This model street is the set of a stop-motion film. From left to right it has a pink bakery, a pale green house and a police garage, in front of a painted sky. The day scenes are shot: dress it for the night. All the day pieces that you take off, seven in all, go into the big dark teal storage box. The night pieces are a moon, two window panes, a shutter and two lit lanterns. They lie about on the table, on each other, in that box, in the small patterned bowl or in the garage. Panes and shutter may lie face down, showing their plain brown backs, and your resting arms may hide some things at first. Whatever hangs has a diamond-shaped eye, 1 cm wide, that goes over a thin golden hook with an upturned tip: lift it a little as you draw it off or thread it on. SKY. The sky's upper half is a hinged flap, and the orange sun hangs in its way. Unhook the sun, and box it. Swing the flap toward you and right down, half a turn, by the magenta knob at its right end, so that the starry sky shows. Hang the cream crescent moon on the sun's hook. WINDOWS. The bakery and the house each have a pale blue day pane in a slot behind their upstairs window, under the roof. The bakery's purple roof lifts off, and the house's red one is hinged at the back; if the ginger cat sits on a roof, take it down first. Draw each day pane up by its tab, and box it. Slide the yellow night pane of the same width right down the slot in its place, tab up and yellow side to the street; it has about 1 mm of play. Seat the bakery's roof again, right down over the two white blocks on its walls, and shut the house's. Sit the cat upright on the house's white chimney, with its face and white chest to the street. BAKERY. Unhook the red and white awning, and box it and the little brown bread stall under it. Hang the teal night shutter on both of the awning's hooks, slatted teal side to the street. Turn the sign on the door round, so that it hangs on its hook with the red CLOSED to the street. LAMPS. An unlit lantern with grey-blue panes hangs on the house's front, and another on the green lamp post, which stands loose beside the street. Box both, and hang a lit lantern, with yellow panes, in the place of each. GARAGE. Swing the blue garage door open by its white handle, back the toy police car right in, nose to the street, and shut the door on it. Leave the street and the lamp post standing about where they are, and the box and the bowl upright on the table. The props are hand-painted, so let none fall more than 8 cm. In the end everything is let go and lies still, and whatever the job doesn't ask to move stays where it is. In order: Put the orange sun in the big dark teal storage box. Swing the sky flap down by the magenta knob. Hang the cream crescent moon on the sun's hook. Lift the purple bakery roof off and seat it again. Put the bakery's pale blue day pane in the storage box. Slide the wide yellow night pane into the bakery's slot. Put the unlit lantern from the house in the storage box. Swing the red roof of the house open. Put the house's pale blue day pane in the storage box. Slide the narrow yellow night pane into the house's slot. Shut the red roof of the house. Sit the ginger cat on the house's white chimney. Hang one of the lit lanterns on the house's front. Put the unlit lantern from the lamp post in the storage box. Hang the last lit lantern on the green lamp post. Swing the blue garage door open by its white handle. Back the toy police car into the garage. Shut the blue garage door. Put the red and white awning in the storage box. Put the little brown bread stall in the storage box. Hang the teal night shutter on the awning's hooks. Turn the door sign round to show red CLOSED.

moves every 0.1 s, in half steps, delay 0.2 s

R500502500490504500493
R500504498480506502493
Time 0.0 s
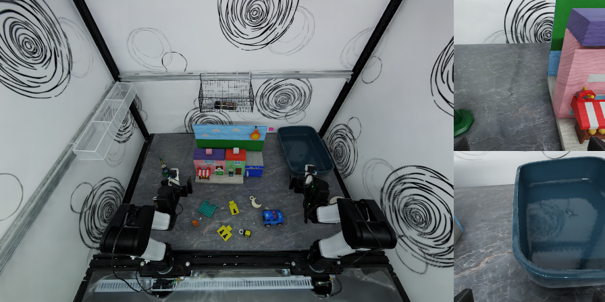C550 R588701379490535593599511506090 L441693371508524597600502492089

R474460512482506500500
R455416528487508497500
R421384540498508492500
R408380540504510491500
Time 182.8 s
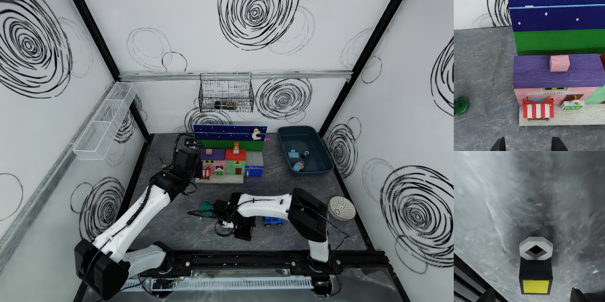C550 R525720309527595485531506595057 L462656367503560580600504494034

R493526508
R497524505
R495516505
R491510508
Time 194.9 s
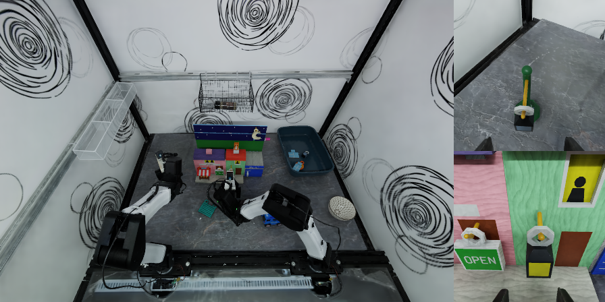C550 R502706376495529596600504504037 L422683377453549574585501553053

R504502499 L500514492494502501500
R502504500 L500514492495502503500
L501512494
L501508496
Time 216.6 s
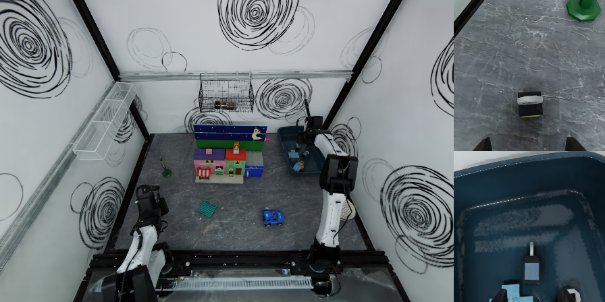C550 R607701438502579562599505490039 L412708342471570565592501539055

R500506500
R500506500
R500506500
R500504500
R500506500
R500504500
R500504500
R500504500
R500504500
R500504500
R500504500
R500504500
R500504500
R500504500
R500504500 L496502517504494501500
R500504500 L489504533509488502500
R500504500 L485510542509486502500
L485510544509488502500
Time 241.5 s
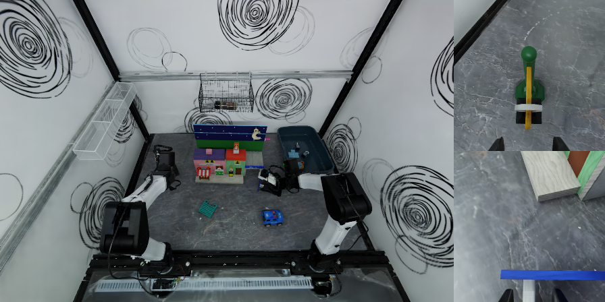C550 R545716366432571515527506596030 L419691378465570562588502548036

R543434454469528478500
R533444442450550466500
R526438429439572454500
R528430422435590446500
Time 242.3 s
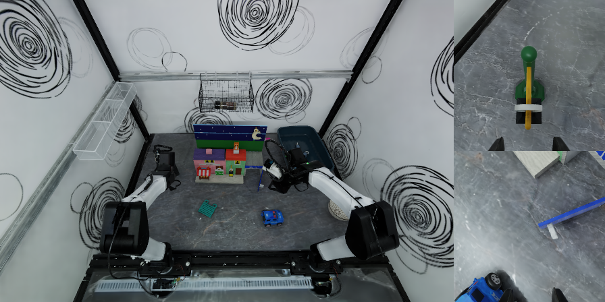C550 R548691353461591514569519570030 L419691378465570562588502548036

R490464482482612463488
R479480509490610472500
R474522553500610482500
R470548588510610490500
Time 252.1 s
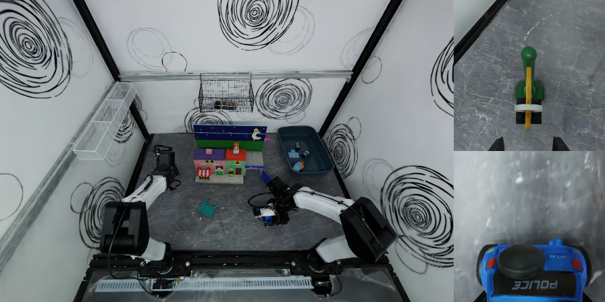C550 R552718326486599493491506599060 L419691378465570562588502548036

R475440538498572490490
R472456541497592488490
R468468544495608487490
R469472548497616488490
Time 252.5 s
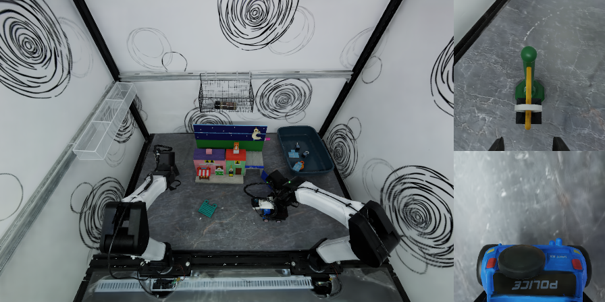C550 R547710331487599495522508597060 L419691378465570562588502548036

R468468552502618491490
R466466552507620492490
R467466554509620496490
R467466554512620497490
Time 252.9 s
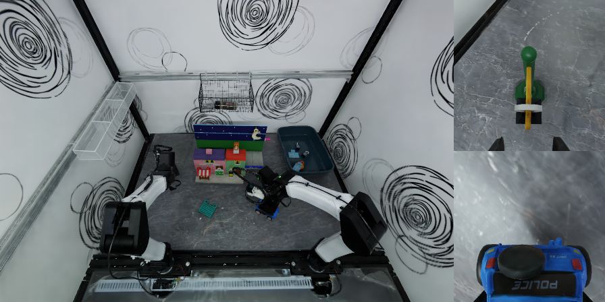C550 R541707335490599498569508572060 L419691378465570562588502548036

R467468554512616499490
R465468557515612501490
R466474559515596505490
R466480560518580506490
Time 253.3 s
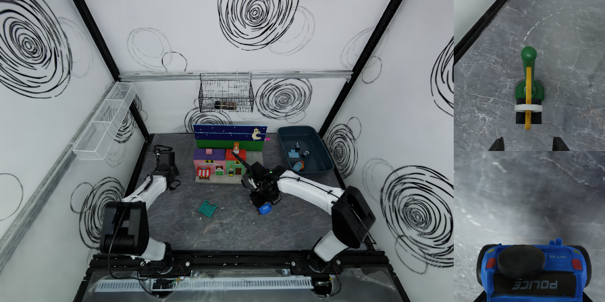C550 R535704341491599505596507527060 L419691378465570562588502548036

R484504557515556503490
R496524556512538499490
R504526546510522498490
R506520538509512496490
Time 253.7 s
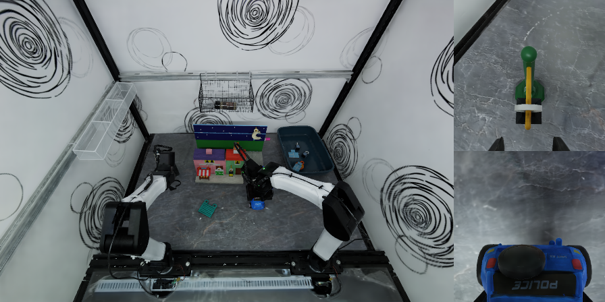C550 R532707345493599508600507501060 L419691378465570562588502548036

R505508532509506496490
R504502526509504496490
R503500524509504496490
R503498524511504496490
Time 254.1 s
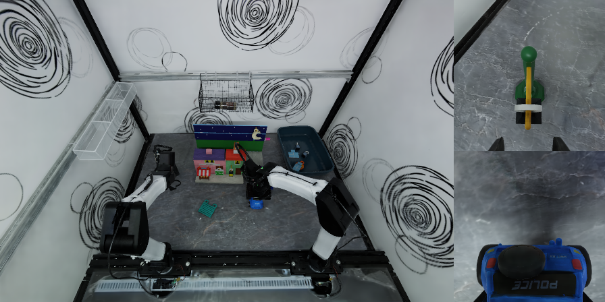C550 R532709347493599507600507498060 L419691378465570562588502548036

R503498524511502496490
R505498523509502496490
R504498520507502496490
R503498514505502497490
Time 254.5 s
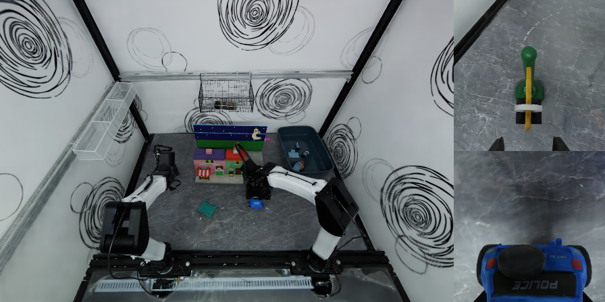C550 R532709348494599509600507498060 L419691378465570562588502548036

R498494511
R495492507
R495494505
R495494503
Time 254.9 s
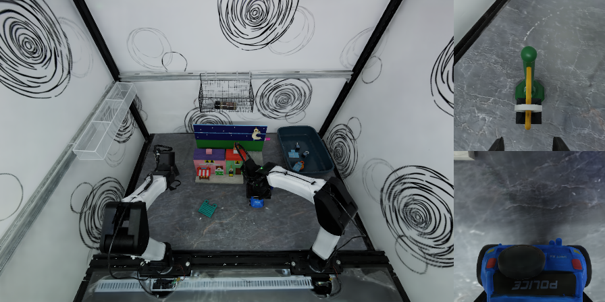C550 R534710349496599511600504497060 L419691378465570562588502548036

R496496501
R496496501
hold
hold
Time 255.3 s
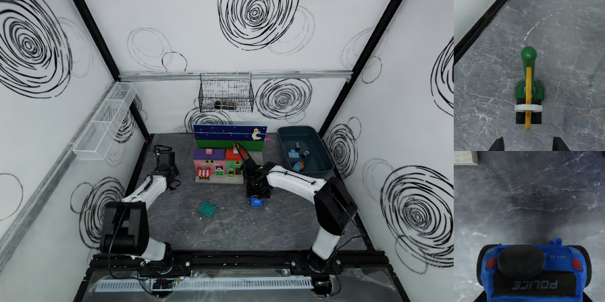C550 R533709350495599512600505497060 L419691378465570562588502548036

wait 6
R497516513503498503490
R494532530
R496550540
R499560543
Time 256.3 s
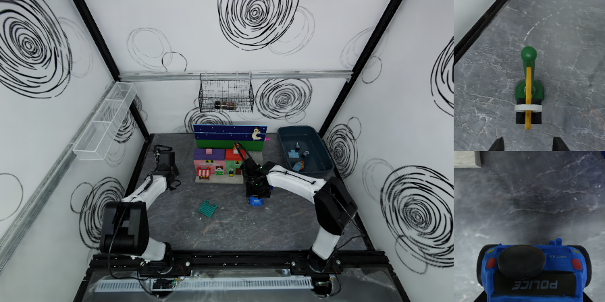C550 R532710351495599513600506496060 L419691378465570562588502548036

R499550533
R498538521503496503490
R498528511500496502490
R502528502
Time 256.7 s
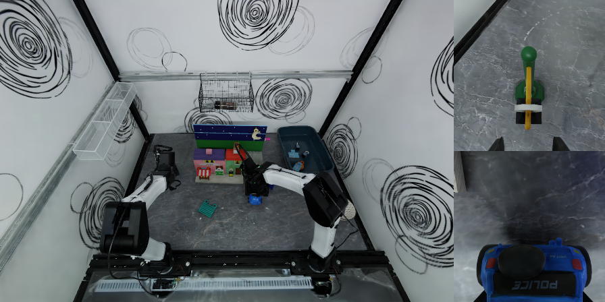C550 R532718357495599513600506495060 L419691378465570562588502548036

R505524497
R505518495
R505514495
R507514492
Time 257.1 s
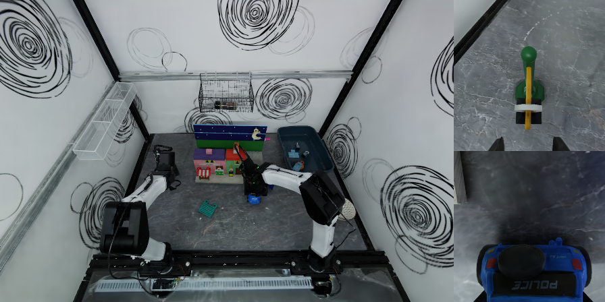C550 R532720358495599514600506495060 L419691378465570562588502548036

R507514492
R509514492
R507510492
R501506496
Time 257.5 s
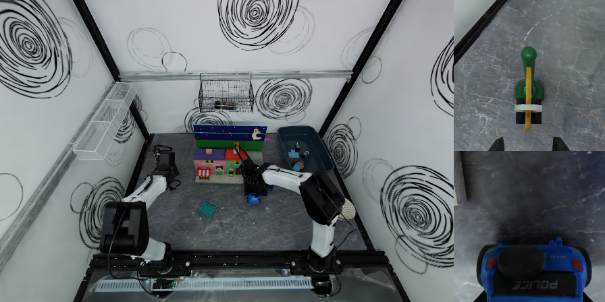C550 R533721358495599513600505496060 L419691378465570562588502548036

hold
hold
hold
R500502498498500500514
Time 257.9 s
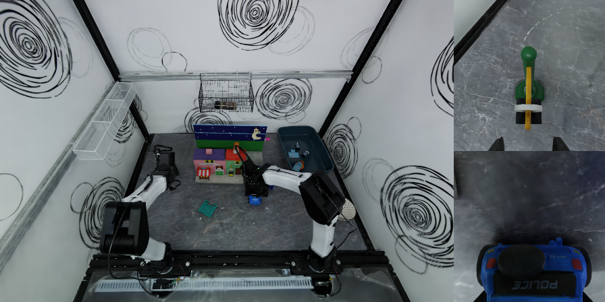C550 R533721358495599513600505496060 L419691378465570562588502548036

R500502498498500500514
R498502498498500500513
R502500498
hold
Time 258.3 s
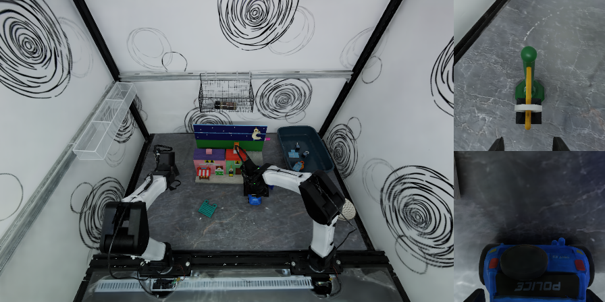C550 R533721357494599512600506497072 L419691378465570562588502548036

hold
R501468494502500500500
R498438490
R498406490508502498500
R497376497514506499500
R501374496531510493500
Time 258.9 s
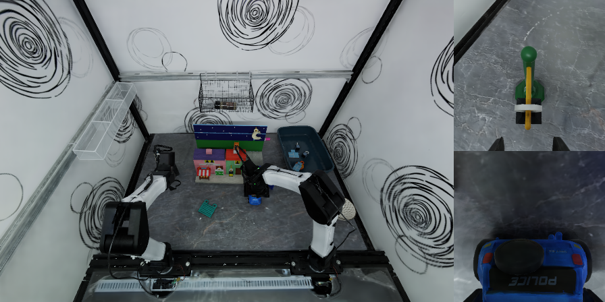C550 R534719356496599510600504497072 L419691378465570562588502548036

R512392489541514483500
R502420473568508483500
R490440465591502485500
R488468443599496495500
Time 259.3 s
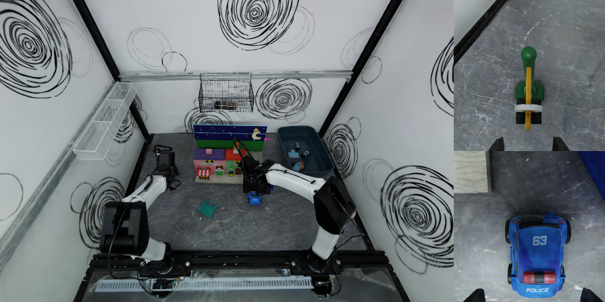C550 R532704352501595530600500499072 L419691378465570562588502548036

R480474447604496508500
R483488467587506526460
R483494485570514540460
R488514513548520543460
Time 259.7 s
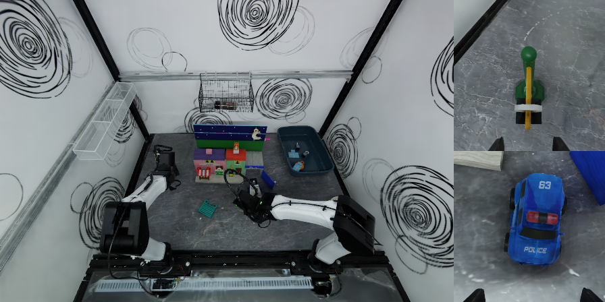C550 R532710338499578562599493510044 L419691378465570562588502548036

R495534526535522538467
R493536532522516526476
R491540535514510516500
R491514535511508512500
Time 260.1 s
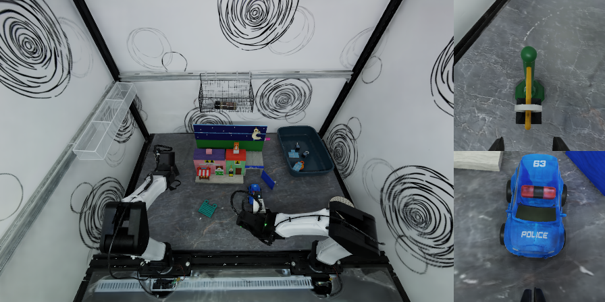C550 R533718338496571570600501504000 L419691378465570562588502548036

R497498531510506508500
R494488522510504506500
R497488513509502504500
R498490509507502503500
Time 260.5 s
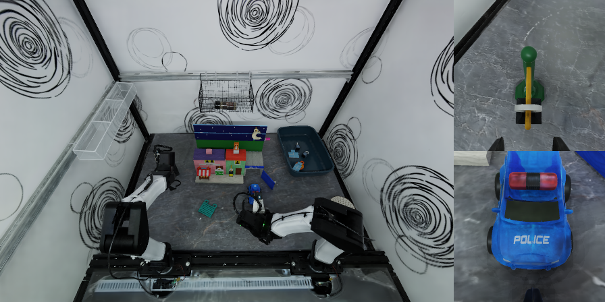C550 R533721342496570572600504501000 L419691378465570562588502548036

R500490508507502503500
R500490508507502503500
R500490508507502503500
R500490508506502501500
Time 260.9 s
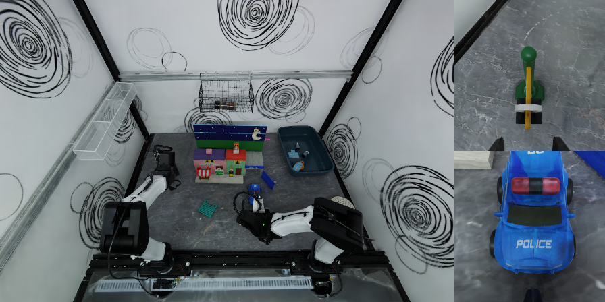C550 R533721342495569572600505502000 L419691378465570562588502548036

R502490508506502501500
R501492506
R501494504
R500496502
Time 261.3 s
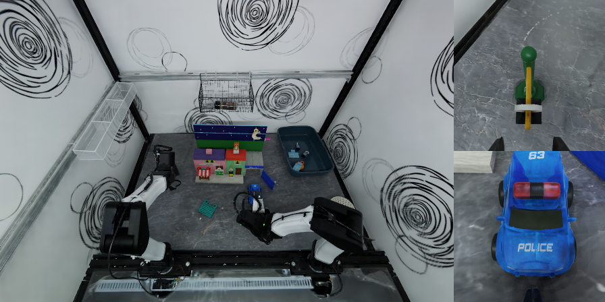C550 R533721343496568573600505501000 L419691378465570562588502548036

hold
hold
hold
R492500522498502500500
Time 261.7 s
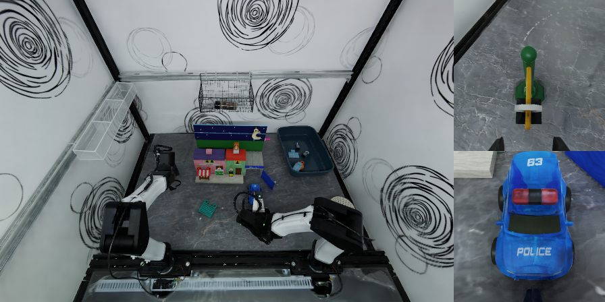C550 R533720343496567574600505501000 L419691378465570562588502548036

R485500544496502501500
R483500563
R476498569495500505500
R475500567493496506500
R473500567493496506500
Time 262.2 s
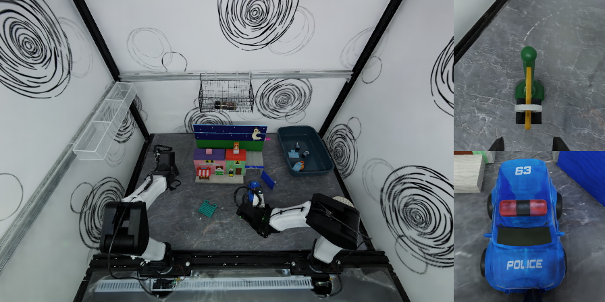C550 R535720352501567574600503496000 L419691378465570562588502548036

R473500567495492507500
R473502567495492507500
R473502567495490507500
R470500570497488507500
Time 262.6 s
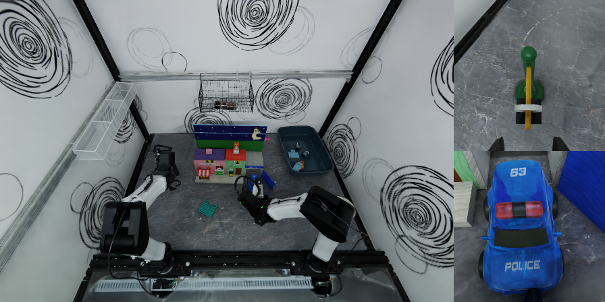C550 R535720362503568574600503493000 L419691378465570562588502548036

R470498570499486506500
R470498570499486506500
R470498572499486506500
R469498574502486508500
